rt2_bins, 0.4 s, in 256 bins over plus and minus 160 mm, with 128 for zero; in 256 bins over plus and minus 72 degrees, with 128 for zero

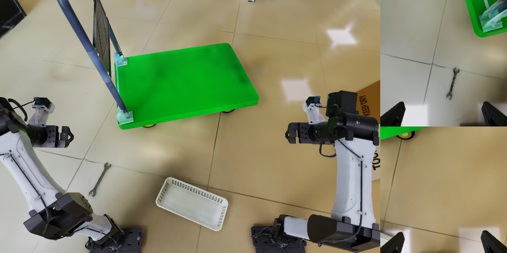R 280 -358 307, 45 1 -89, -3 -100 -3, 95. L 272 470 322, 48 0 -88, -3 -100 -1, 95. Camera -98 38 931, 56 -2 -83, -2 -100 1

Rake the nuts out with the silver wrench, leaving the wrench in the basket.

0 128 128 128 128 128 128 0 134 131 120 131 117 120 0
